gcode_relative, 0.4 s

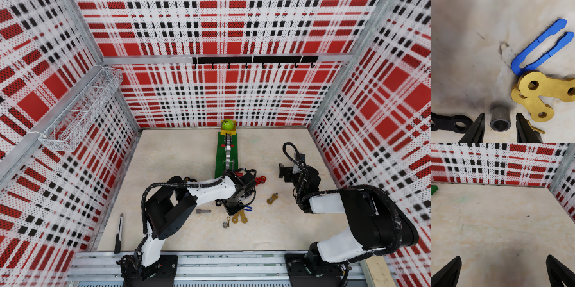R 394 -314 99, 94 -8 -34, -6 -100 7, 93. L 214 -8 25, 1 -1 -100, -87 -50 0, 34. Camera -50 52 806, 64 0 -77, -1 -100 -1

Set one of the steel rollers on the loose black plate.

T2 G91 G1 X-0.2 Y-0.1 Z-0.5 A0.0 B0.0 C0.0 S33.1
